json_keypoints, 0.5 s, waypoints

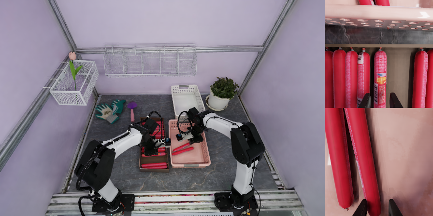R 313 -114 26, -6 19 -98, 97 25 -1, 28. L 242 96 49, 0 -34 -94, -100 -6 3, 25. Camera -113 67 870, 64 -1 -77, -2 -100 0
{"right": {"points": [320.6, -136.9, 143.6, 290.0, -120.3, 26.3, 336.3, -108.3, 25.7]}, "left": {"points": [242.8, 137.7, 161.5, 220.0, 95.1, 49.4, 264.8, 97.7, 48.2]}}

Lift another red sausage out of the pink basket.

{"right": {"points": [309.3, -143.6, 154.7, 280.4, -125.7, 37.2, 326.3, -113.8, 37.3]}, "left": {"points": [253.4, 131.5, 187.4, 222.4, 78.3, 82.0, 265.4, 86.0, 74.8]}}
